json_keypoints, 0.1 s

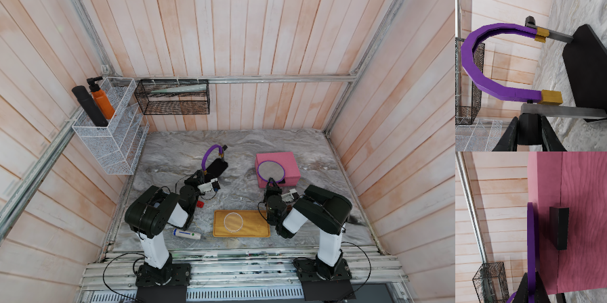R 347 -150 106, 99 -13 -10, -9 4 -99, 6. L 391 184 109, 98 -16 -14, -18 -23 -96, 23. Camera -115 59 895, 63 -1 -78, -3 -100 -1
{"right": {"points": [228.2, -134.4, 117.6, 347.8, -150.3, 118.7, 345.4, -149.3, 92.7]}, "left": {"points": [273.8, 203.7, 125.7, 387.1, 179.1, 88.1, 394.8, 189.1, 129.8]}}

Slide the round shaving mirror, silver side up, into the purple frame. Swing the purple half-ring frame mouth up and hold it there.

{"right": {"points": [225.5, -136.0, 139.4, 344.7, -151.9, 134.6, 342.3, -151.7, 114.8]}, "left": {"points": [275.8, 207.0, 132.7, 388.6, 181.8, 98.9, 393.7, 188.4, 117.0]}}
